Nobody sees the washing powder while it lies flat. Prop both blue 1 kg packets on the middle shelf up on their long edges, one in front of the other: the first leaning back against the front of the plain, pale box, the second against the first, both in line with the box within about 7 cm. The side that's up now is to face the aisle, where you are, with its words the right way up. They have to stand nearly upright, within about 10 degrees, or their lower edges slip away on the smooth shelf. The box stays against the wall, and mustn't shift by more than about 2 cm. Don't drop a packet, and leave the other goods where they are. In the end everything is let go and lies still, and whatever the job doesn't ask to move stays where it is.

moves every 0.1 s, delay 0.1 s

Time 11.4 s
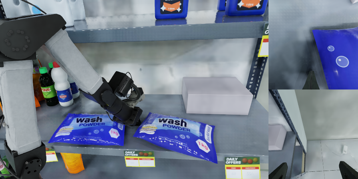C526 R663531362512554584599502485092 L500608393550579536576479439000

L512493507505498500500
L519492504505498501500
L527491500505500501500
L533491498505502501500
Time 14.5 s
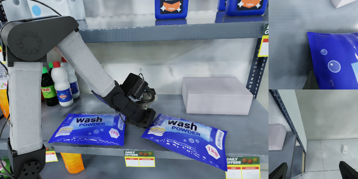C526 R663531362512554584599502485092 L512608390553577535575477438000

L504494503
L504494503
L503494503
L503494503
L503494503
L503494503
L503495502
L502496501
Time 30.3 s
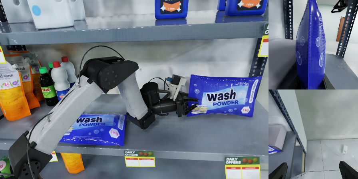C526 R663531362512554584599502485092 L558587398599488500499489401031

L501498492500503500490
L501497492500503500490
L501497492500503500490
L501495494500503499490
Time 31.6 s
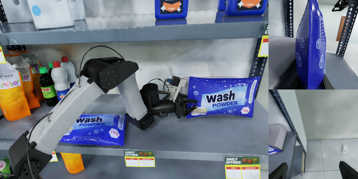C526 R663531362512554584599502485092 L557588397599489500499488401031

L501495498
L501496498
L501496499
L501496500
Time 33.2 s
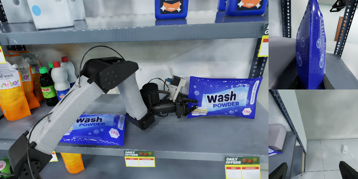C526 R663531362512554584599502485092 L558586396599488495494487401031

L498506513
L497511517497500501490
L496513520496500501490
L496513521496500501490
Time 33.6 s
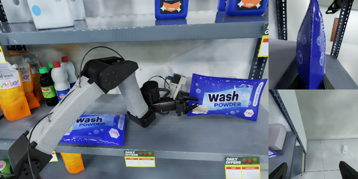C526 R663531362512554584599502485092 L558585396599487490488487402030

L496513518496499501490
L496512516496497501490
L497512514497496501490
L497513513497496501490
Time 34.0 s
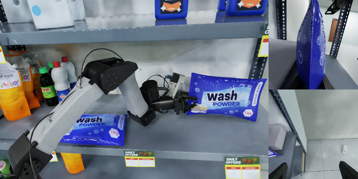C526 R663531362512554584599502485092 L558585398598486488486486402030

L497513514497496501490
L497513514498496501490
L497512512498496502490
L497511511498496502490
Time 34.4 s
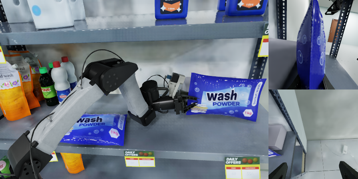C526 R663531362512554584599502485092 L558585398598486488485485402030

L497510510498496502490
L497510509499496502490
L497509508499496502490
L498507507499496501490
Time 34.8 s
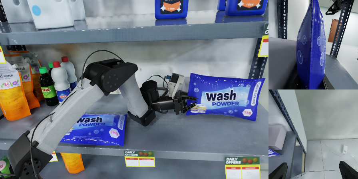C526 R663531362512554584599502485092 L558586399598486488486484402030

L499506505499497501490
L499505503
L500502501
hold
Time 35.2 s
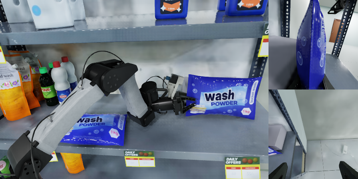C526 R663531362512554584599502485092 L558588401599487490488484402030

hold
hold
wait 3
L499500499500500500514
L499500499500500500510
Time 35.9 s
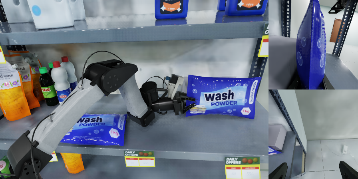C526 R663531362512554584599502485092 L558588401599487491489484402031

L499500499500500500508
L499501502
L499501501
L499502501
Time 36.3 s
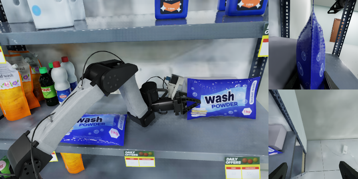C526 R663531362512554584599502485092 L558588400599486491489485402039

L498501498498499501516
L497501495498500501516
L490504500499493504511
L483506506499486507500
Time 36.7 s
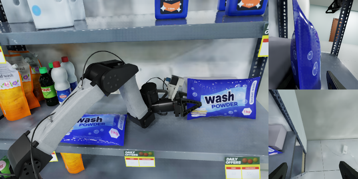C526 R663531362512554584599502485092 L557588398599486490488486402055

L479509506501481509506
L479510504503479509500
L482508498504478507500
L486508493504476507500
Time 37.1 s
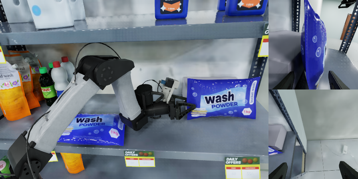C526 R663531362512554584599502485092 L550591401599495511510485402061

L490506484503478506500
L495503473502481506500
L495498463500483506500
L490494459498483507500
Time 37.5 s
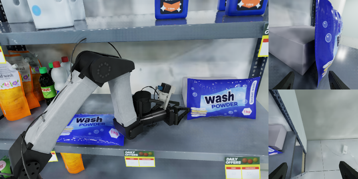C526 R663531362512554584599502485092 L543595400591504541541488410061

L482492459497487507500
L475492462495491507500
L471498464493494508500
L469499473492497507489
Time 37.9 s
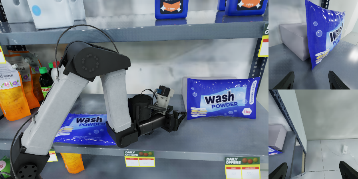C526 R663531362512554584599502485092 L534593391580512558560491420061

L468498479492500506489
L467498484491502505495
L480500485493504503500
L481501489492505502488
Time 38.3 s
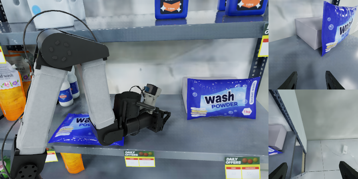C526 R663531362512554584599502485092 L519590389571522566569491429051

L477505490491506503488
L470504493490506503494
L485501488492509500500
L488503487491510500489
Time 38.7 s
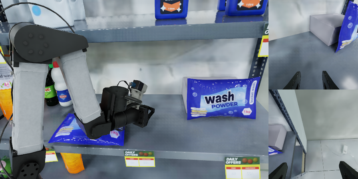C526 R663531362512554584599502485092 L506590394564529571576491436039

L484508487489510501489
L475507491489509501494
L489504487491511499500
L490505486491511498489
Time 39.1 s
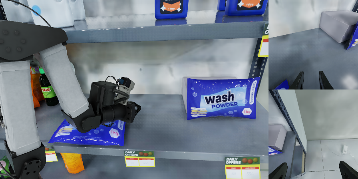C526 R663531362512554584599502485092 L495590398559536573580489441028

L486508486490511499489
L478509489489509500495
L491506486491511498500
L493504486492511497491
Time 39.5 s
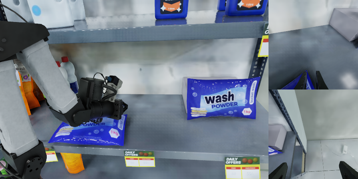C526 R663531362512554584599502485092 L483591401554542573583486446018

L488507487491510498491
L480507490490508498500
L493504487492511497500
L494503487493511496492
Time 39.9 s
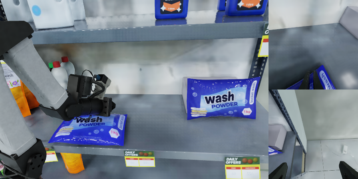C526 R663531362512554584599502485092 L473592404549547573586484452008

L490503488492510495492
L482501492492508495500
L496499491495510494500
L498494493497510493500
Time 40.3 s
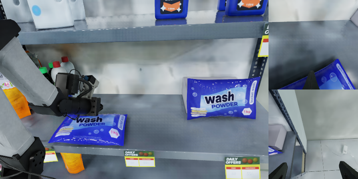C526 R663531362512554584599502485092 L461594405544553572590481460000

L493494494496509493500
L485492497495507493500
L498490498498510493500
L498489498499510493500
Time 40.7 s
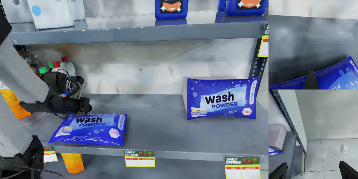C526 R663531362512554584599502485092 L449595406539558572592478467000

L493490496498508493500
L485490497498506492500
L497488499500508492500
L497490498500509492500
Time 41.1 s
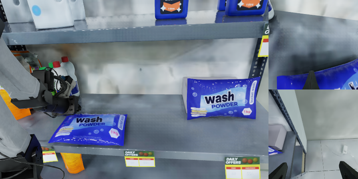C526 R663531362512554584599502485092 L438595406534561571594476475000

L493492495498508492500
L484493495498506492500
L497492498501508492500
L498496496500509492500
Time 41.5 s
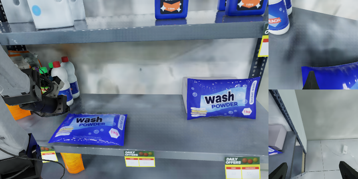C526 R663531362512554584599502485092 L425594405529564571596475484000

L496504490496508490500
L490506489496507490500
L499502494499508490500
L509503493500510490500
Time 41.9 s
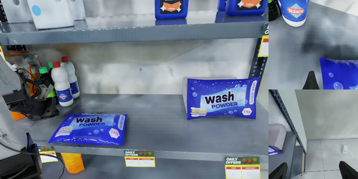C526 R663531362512554584599502485092 L415598401526570567596472491000

L516505491499511489500
L518507490499511488500
L518504493500511488500
L519502496502510488500
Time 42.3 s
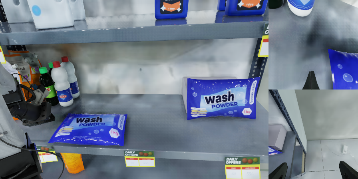C526 R663531362512554584599502485092 L413602397529573562595469492000

L519499498503510489500
L520499498502509488500
L520499497502509488500
L519499498502508488500
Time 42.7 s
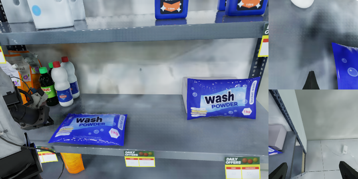C526 R663531362512554584599502485092 L413604395530574560594468492000

L519498500503508488500
L520496502504508489500
L521494503505508489500
L521492504505508489500
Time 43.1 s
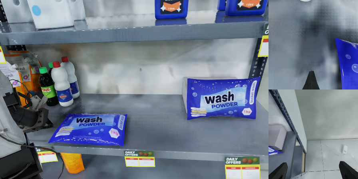C526 R663531362512554584599502485092 L412606393531575558594467492000

L521492504505507489500
L521493504504507489500
L521493504504507489500
L520493504504507490500
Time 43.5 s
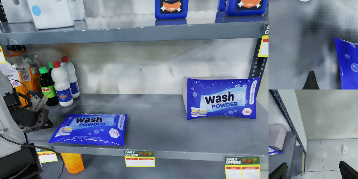C526 R663531362512554584599502485092 L413606393533575557593465491000

L517492504505506491500
L513492504504505493500
L510494503503503495500
L507496502502502497500
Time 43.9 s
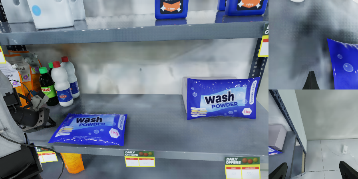C526 R663531362512554584599502485092 L415605394539571558591460488000

L504498501
hold
hold
hold
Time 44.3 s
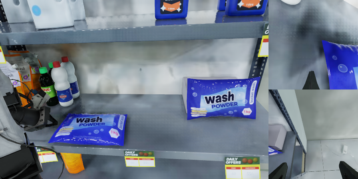C526 R663531362512554584599502485092 L417604394542569559590458485000

hold
L511503505503505504500
L522505510506511509500
L533507501502510506500
L536510488496505501500
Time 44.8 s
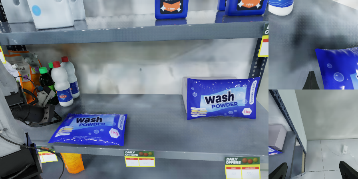C526 R663531362512554584599502485092 L421603399543567560590465474000

L538508484493502497500
L545504485492502493500
L548503486491503491500
L547503486491502491500
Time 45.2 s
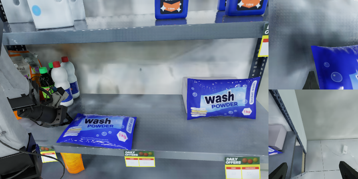C526 R663531362512554584599502485092 L436604396548570553588463469000

L546502485491502492500
L545502483490501492500
L544501483490501493500
L543501485491501493500
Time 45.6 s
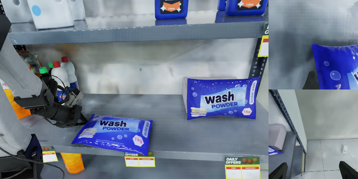C526 R663531362512554584599502485092 L451605393554571544584456468000

L542501486492501494500
L538501486492500494500
L527501487492499495500
L521502488493499496500
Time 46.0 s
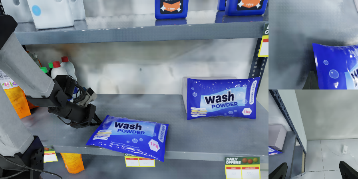C526 R663531362512554584599502485092 L464604391559571538581451467000

L519502491494499497500
L519502491495500497500
L517501492495500497500
L514501494496500498500
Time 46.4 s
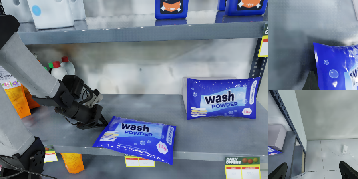C526 R663531362512554584599502485092 L469605388560572535580449468000

L511501496497500498500
L504499499
L499498502
L496497503
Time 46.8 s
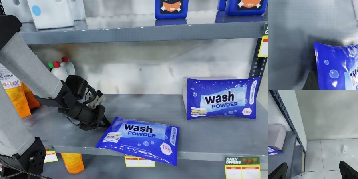C526 R663531362512554584599502485092 L471605388561572534579448469000

L495496504
L496496504
L496497504
L497498503
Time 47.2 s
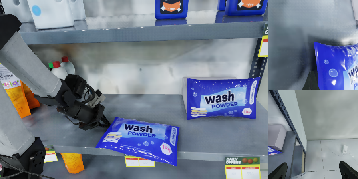C526 R663531362512554584599502485092 L471604388562572532578446470000

L497499503
L497499503
L497499503
L497499503
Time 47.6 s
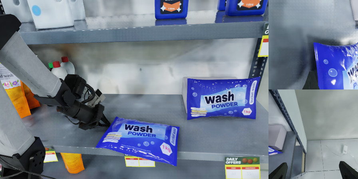C526 R663531362512554584599502485092 L470604388562571532578446469000

L497500502
L498500501
hold
hold
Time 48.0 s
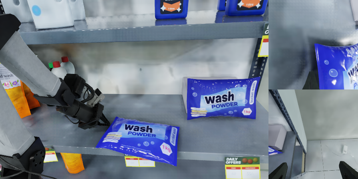C526 R663531362512554584599502485092 L470604388562571532578446469000

L496502492503502502500
L492504484507505503500
L492506478509507503500
L494506477509507503500
L502504482506505502500
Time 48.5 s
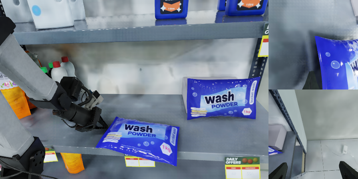C526 R663531362512554584599502485092 L468605385562571534578450463000

L508502487504503501500
L517501487501501500500
L522501483498499500500
L531501480495497498500
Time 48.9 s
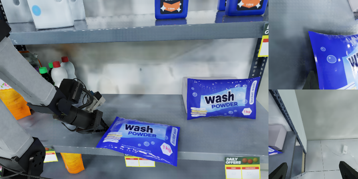C526 R663531362512554584599502485092 L471605382561570536578454458000

L537500478493496495500
L539500480493495494500
L538501482492495495500
L537503484491494496500
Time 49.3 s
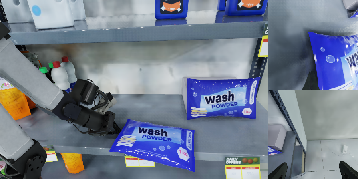C526 R663531362512554584599502485092 L482604377563570534577452458000

L538500488493494496500
L542495493495495494500
L541494495497496494500
L532493497498497494500
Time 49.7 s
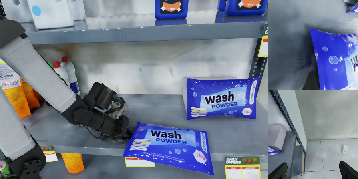C526 R663531362512554584599502485092 L494607373562572531578449463000

L527493498499497495500
L525493499499497496500
L525492499500498496500
L524492500500499495500
